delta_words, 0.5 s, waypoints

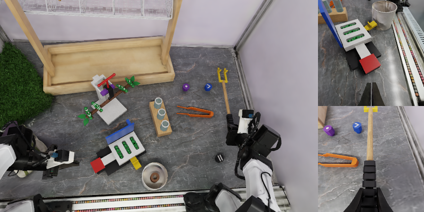R 389 779 295, -4 63 78, 100 6 1, 20. L -205 772 133, 84 55 5, 6 0 -100, 0. Camera 865, 10 90 43, 99 -11 0

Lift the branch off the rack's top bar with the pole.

R right 42 down 32 near 20 tipaway 8 cw 4 tipright 4 close 20 L right 0 tipaway 0
